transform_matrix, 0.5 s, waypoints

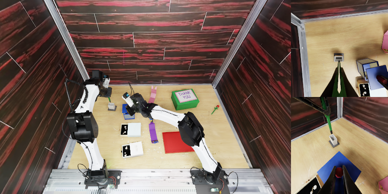R 413 185 128, 52 64 -57, 77 -64 -2, 18. L 484 327 181, 47 -4 -88, -12 -99 -2, 10. Camera -123 50 883, 64 1 -77, 0 -100 -1
right matrix: 0.380 0.768 0.515 0.413 0.427 -0.640 0.639 0.185 0.821 -0.022 -0.571 0.128; gripper: 0.018
left matrix: 0.872 -0.122 0.474 0.484 -0.115 -0.992 -0.044 0.327 0.476 -0.016 -0.879 0.181; gripper: 0.010

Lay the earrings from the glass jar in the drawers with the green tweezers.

right matrix: 0.369 0.762 0.532 0.420 0.422 -0.647 0.635 0.184 0.828 -0.010 -0.561 0.123; gripper: 0.003
left matrix: 0.872 -0.132 0.472 0.487 -0.111 -0.991 -0.073 0.327 0.477 0.012 -0.879 0.178; gripper: 0.006
